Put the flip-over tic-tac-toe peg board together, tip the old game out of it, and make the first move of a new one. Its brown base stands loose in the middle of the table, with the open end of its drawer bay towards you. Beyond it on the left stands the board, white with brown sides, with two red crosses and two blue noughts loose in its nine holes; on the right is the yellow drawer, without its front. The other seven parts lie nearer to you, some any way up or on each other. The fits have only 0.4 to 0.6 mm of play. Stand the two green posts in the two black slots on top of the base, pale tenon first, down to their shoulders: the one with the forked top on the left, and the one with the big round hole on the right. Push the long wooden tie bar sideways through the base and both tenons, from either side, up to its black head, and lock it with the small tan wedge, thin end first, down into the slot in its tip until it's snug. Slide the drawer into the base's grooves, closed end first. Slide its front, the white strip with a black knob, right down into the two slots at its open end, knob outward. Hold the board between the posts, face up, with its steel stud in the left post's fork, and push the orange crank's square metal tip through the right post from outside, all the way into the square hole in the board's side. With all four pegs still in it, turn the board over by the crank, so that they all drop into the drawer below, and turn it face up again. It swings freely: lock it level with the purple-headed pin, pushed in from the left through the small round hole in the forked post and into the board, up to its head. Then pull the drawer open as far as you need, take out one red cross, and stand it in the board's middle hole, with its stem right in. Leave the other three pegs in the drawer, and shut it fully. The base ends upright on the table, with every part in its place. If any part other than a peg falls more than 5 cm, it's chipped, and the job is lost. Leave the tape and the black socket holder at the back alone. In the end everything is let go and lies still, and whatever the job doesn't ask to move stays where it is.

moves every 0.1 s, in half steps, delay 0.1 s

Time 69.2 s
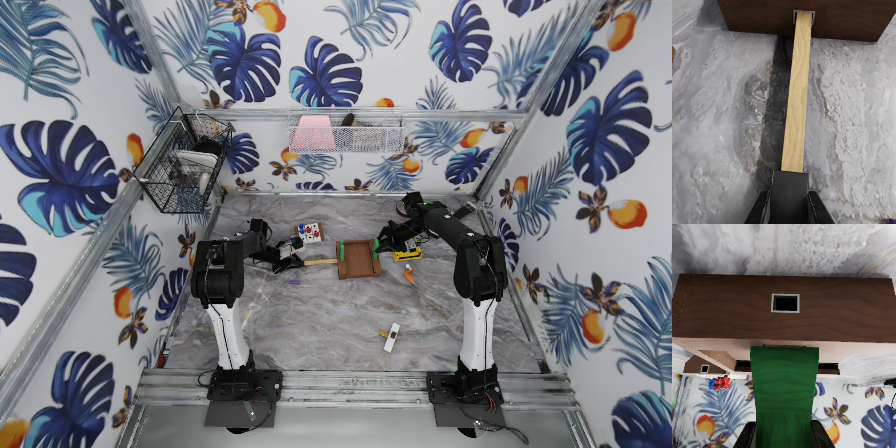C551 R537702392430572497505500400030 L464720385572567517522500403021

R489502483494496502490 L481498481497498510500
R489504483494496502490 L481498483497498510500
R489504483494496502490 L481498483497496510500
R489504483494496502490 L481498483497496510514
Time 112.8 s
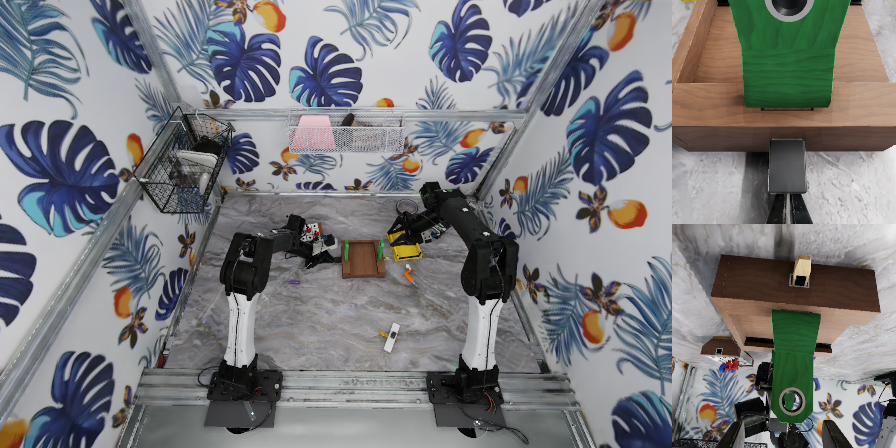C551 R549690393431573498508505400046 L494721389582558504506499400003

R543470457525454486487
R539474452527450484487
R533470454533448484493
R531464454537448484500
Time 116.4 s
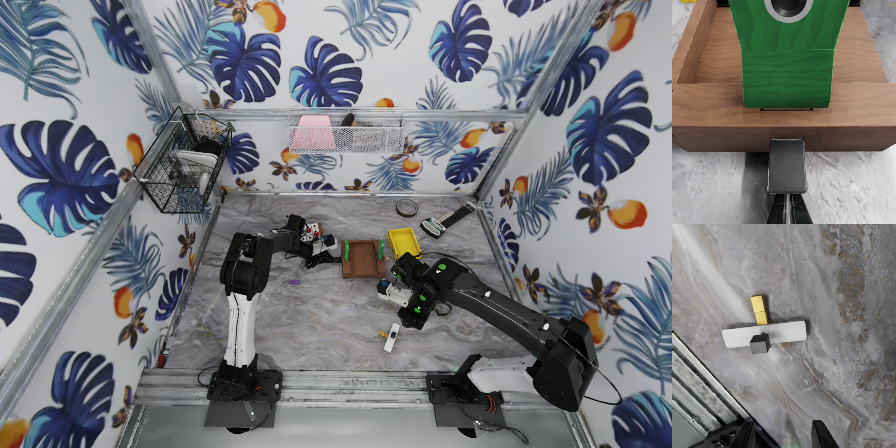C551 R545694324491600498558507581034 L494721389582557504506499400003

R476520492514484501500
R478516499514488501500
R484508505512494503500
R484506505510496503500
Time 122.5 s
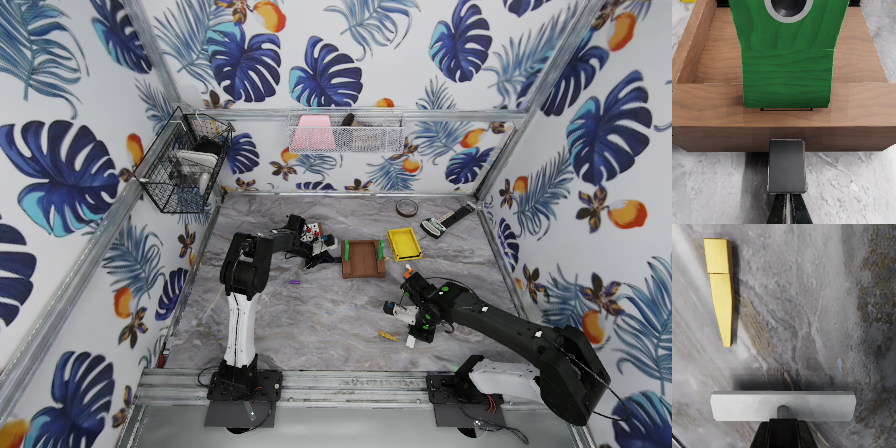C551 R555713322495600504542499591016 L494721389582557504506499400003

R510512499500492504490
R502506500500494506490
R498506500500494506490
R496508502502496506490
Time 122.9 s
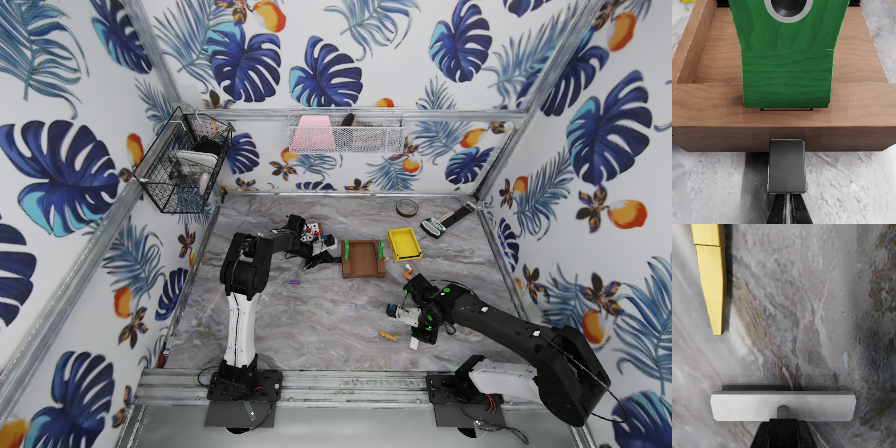C551 R557715322495600503539499592016 L494721389582557504506499400003

R496508500500496506490
R496508500500498506490
R494504502500498506490
R496504500
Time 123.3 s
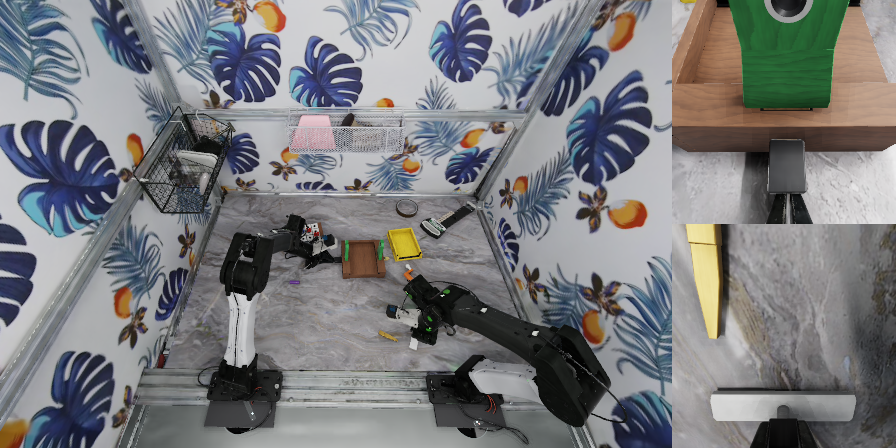C551 R557717322495600504539498592016 L494721389582557504506499400003

R496502498
R498502498
R498502498
R498502498
R498502498
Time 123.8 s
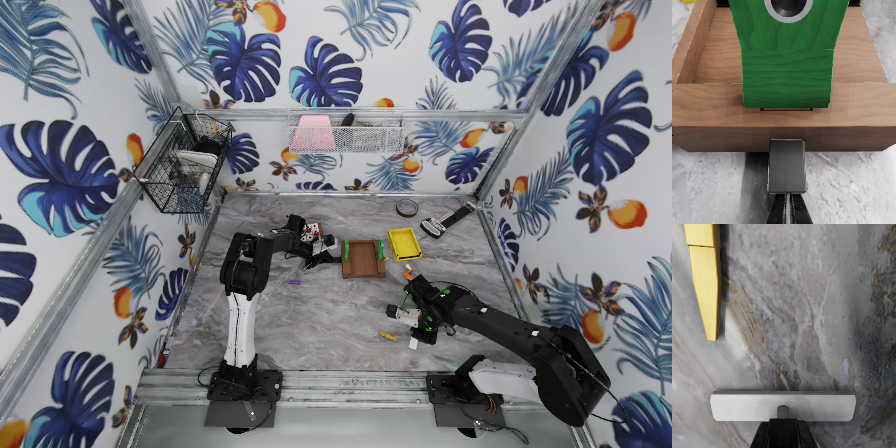C551 R557717322494600504539499592016 L494721389582557504506499400003

R498502498
R498502498
hold
hold
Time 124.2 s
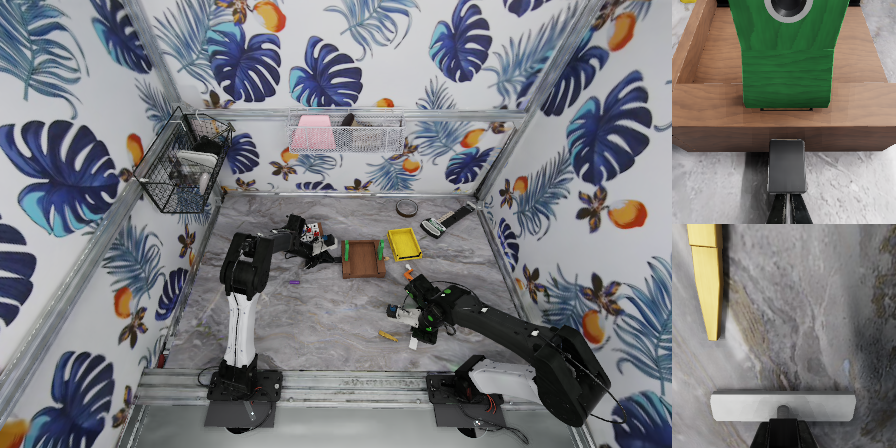C551 R557717322493600503538499592016 L494721389582557504506499400003

hold
R500500500500500500507 L494496500
L488494499
R500500500500500500516 L472480498
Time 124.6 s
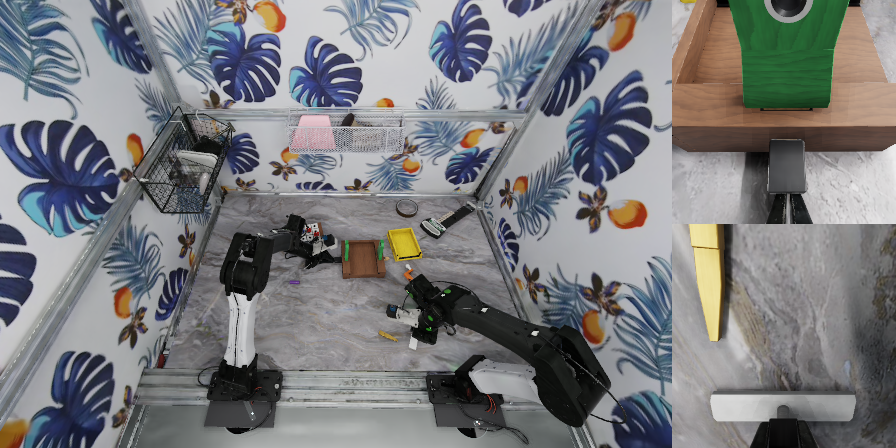C551 R557717322493600503538500592016 L494721389582557504506499400003

R500500500500500500515 L458468499
R500496502500500498510 L458440501502496504500
R500494506 L461414510505492510500
R500490506 L481394517509490515540
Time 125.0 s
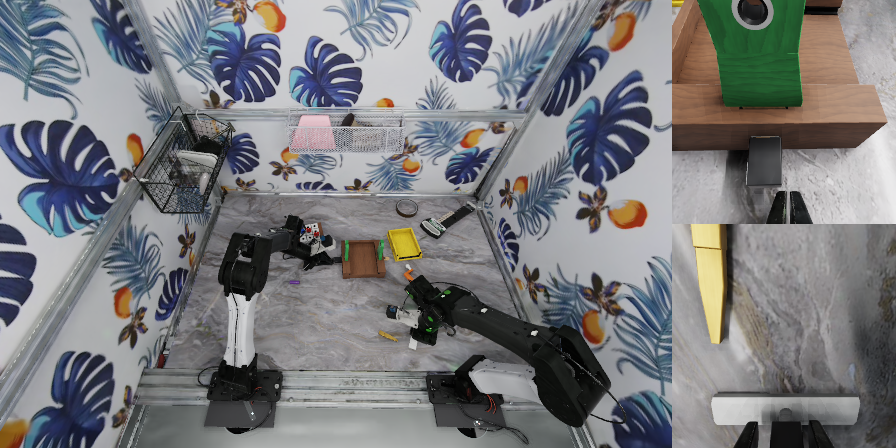C551 R557717321492600503538500593030 L493718386583555499503494400003

R502486506 L497392516509488519540
R502482506 L503410512505484522528
R502474506 L514428507498482528507
R502466504 L513436509498478530500
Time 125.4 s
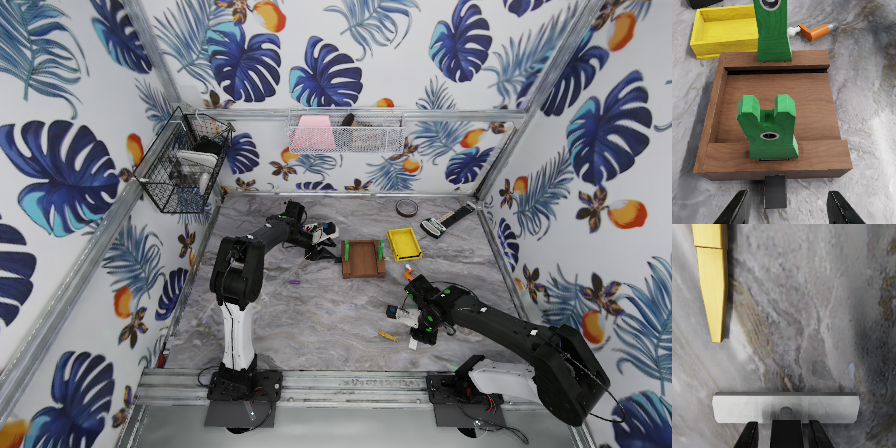C551 R557717321493600502538501593030 L497701386583556502503498400047

R502458504 L511436515498476532500
R498452504 L511432517500474532500
R494450502500502494500 L513428519502472532500
R490450499499502492500 L513430519502472532500
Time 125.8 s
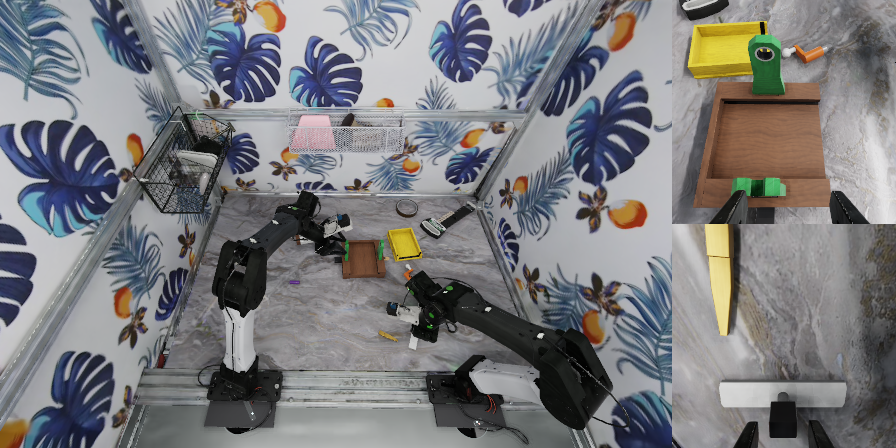C551 R557712322492600503538500593030 L505690385578562502506496400049

R476458498495504484500 L515432517502470532500
R466468498492506475500 L515434519502470532500
R460476497490510469500 L515444519502470532500
R450482501490514463500 L519460521500468536500
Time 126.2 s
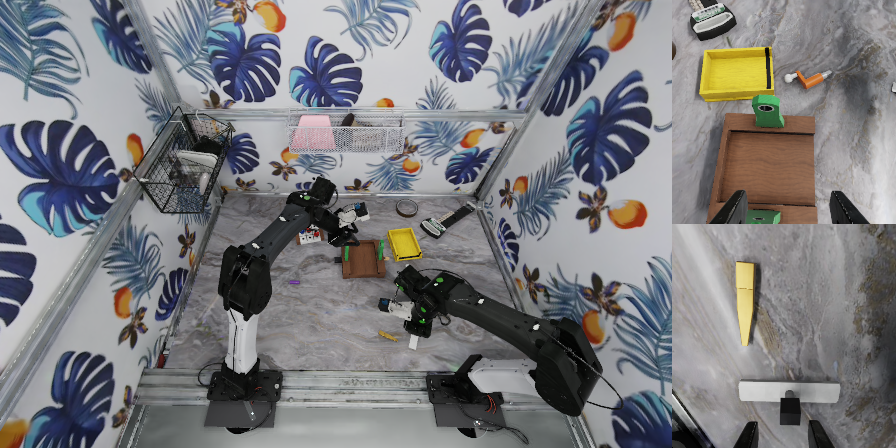C551 R550707322497600500536501593030 L515675383574567507511498401049

R446484503490516461500 L519488523496468538500
R452488503492516463500 L510512527492468538500
R464494500494514466500 L490530527492470534500
R478496497496512470500 L474536530494472530500
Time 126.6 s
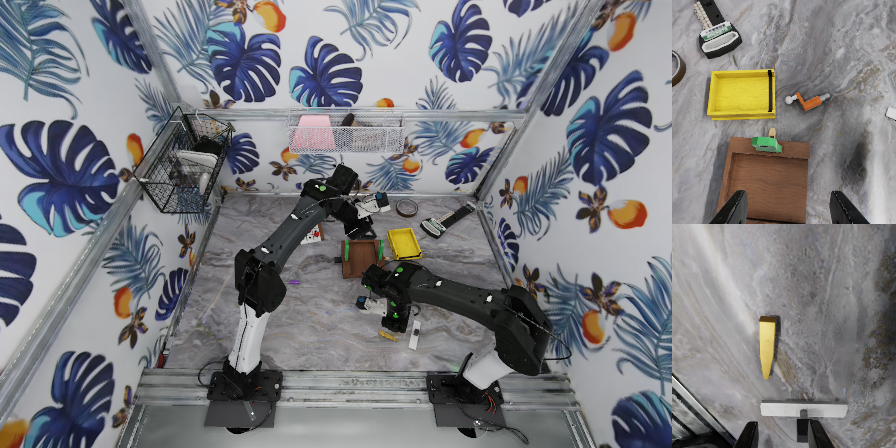C551 R538706323512599493539502592030 L525666382568572510515499401049

R484498497496510472500 L468534532498474526500
R488496499498508476500 L472526536503478522500
R492496499499506478500 L478522537507480520500
R498494498499504480500 L478522537507482518500
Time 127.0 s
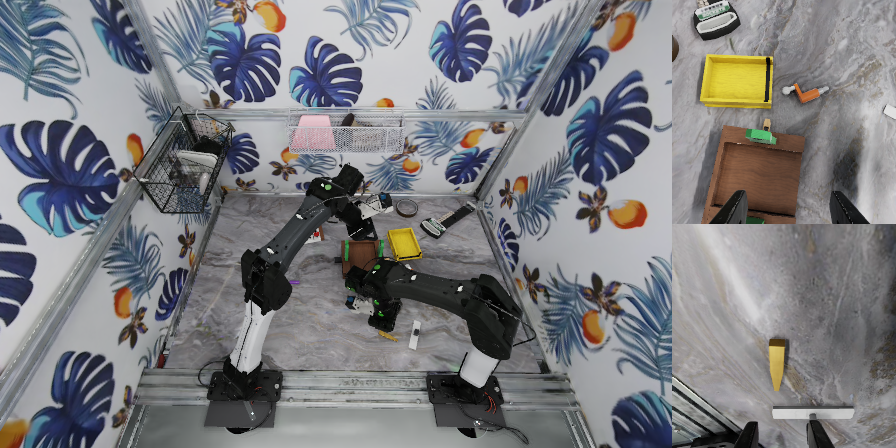C551 R532708324521597489543501590030 L525667381564577509520495402049

R500496498499504482500 L474524536507484518500
R500498498499504482500 L471522540507484516500
R498500498499502484500 L471522540509484515500
R498500498501502484500 L471522540509484515500
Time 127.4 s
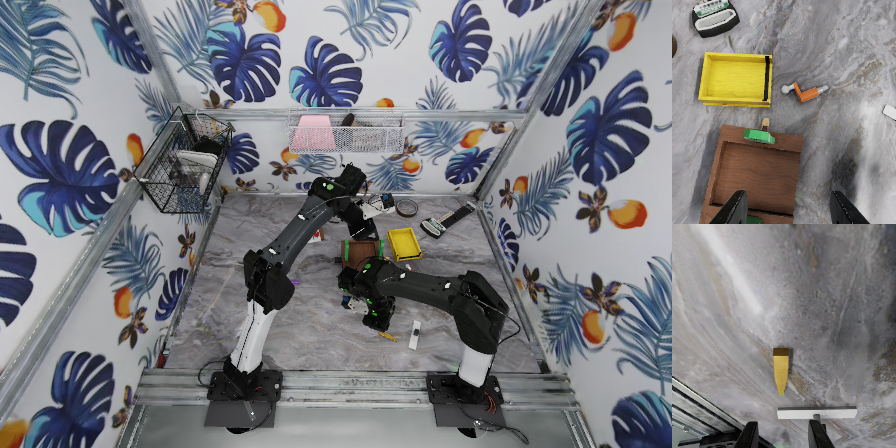C551 R530709324525596487545501589030 L526667381562578509521495402049

R502496498501500486500 L476520537509486515500
R506494498501500488500 L480518529507488510500
R510492499503500488500 L484514525505492508500
R512492499503500490500 L489506517504494504500
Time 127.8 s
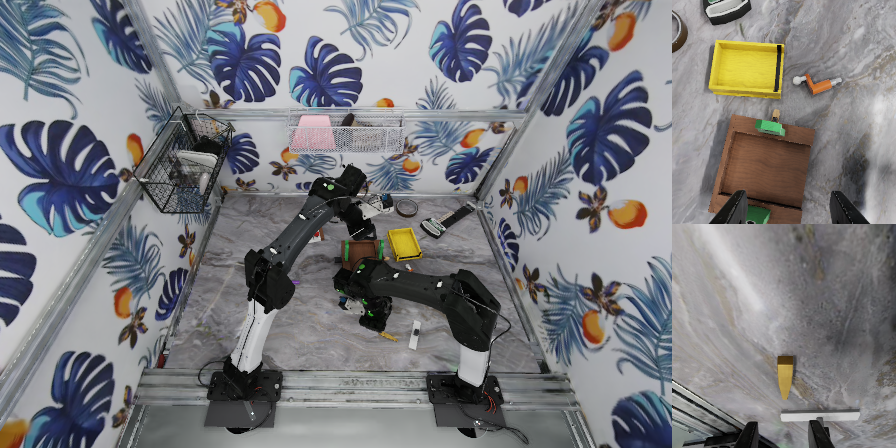C551 R528710324527595486545500589030 L524669383558580514525498403049

R510492501503500490500 L493502510
R510492501503498490500 L500498504
R510494501501498490500 L502496500
R508498499500498494500 L504496498
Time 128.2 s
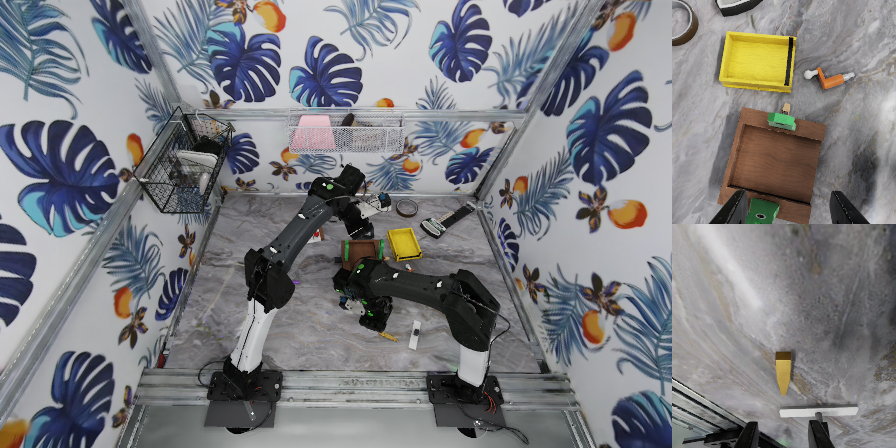C551 R529709324529595486545499589030 L522670385556581516528500404049

R506500498 L504496498
L502496498
L502496498
L502496498
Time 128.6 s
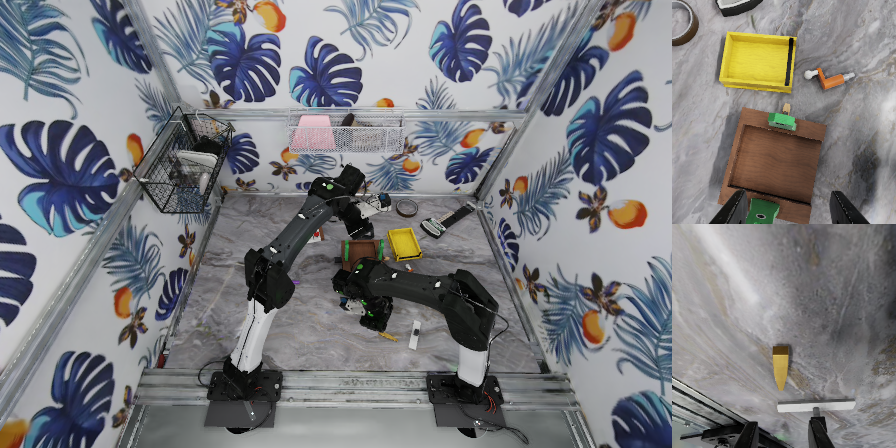C551 R530709324532594487545497589030 L522670385556581516528500404049

L502496498
L502496498
L502498498
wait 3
R500510500
R500520498
R500536498
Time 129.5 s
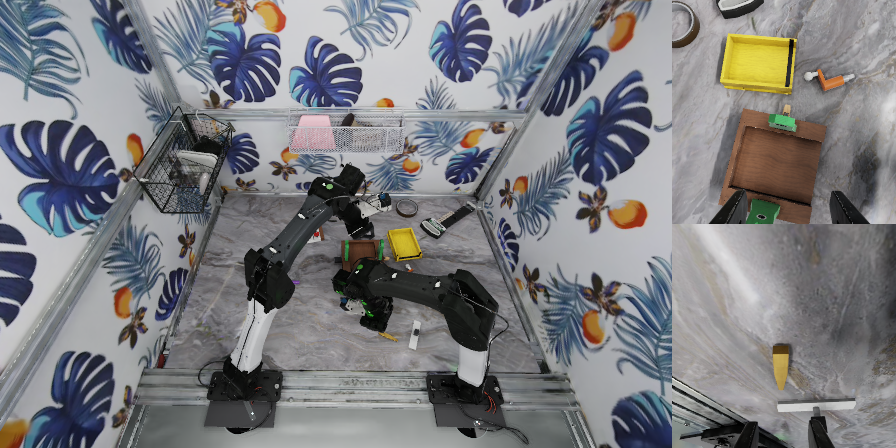C551 R530709324532594487545498589030 L522670386556581516527500404049

R498546500
R494550502500500500500
R492540505
R490534505
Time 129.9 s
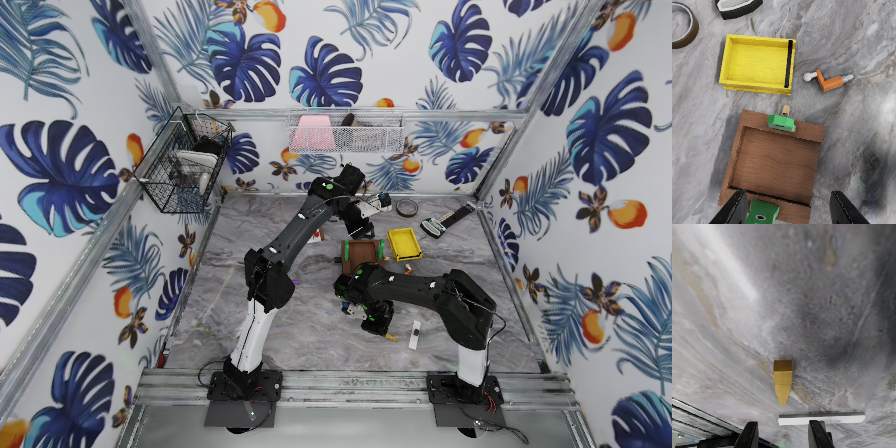C551 R531715323534593486544498590030 L522670385556581516527500404049

R492530503
R494528504
R496528504
R496528504
